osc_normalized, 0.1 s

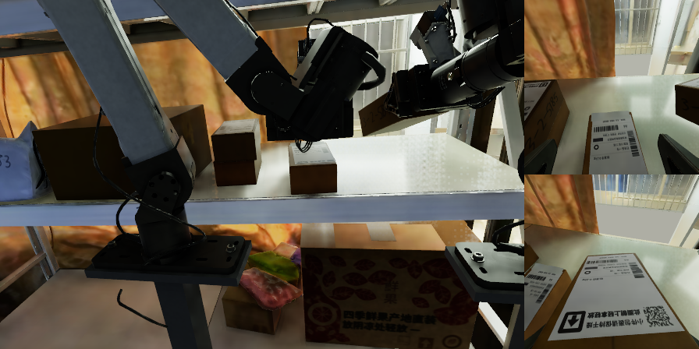R 255 -128 148, 87 32 -38, 34 -94 -1, 82. L 233 50 134, 98 8 -18, 8 -100 -2, 91. Camera -312 21 236, 91 20 -35, 18 -98 -9

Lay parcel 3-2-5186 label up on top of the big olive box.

[0.000, 0.000, 0.000, 0.000, 0.000, 0.000, 0.12, -0.012, -0.037, -0.038, 0.020, -0.022, -0.004, -1.00]
